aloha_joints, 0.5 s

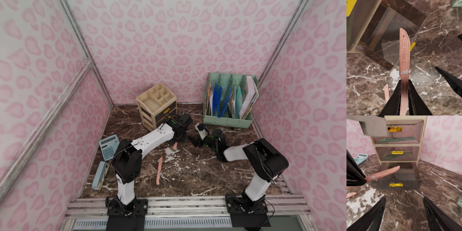R joints 26 101 34 49 -20 -6, 374 -60 110, 66 70 -28, 73 -69 -1, 75. L joints -43 108 90 -55 -13 -29, 333 45 129, 36 -2 -93, -19 -98 -5, 15. Camera -119 63 884, 64 0 -77, -1 -100 -1
[-0.747, 1.877, 1.573, -0.968, -0.234, -0.514, 0.16, 0.456, 1.765, 0.602, 0.859, -0.351, -0.100, 0.78]

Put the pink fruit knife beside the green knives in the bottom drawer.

[-0.609, 2.022, 1.733, -0.945, -0.173, -0.280, 0.00, 0.456, 1.765, 0.602, 0.859, -0.351, -0.100, 0.79]
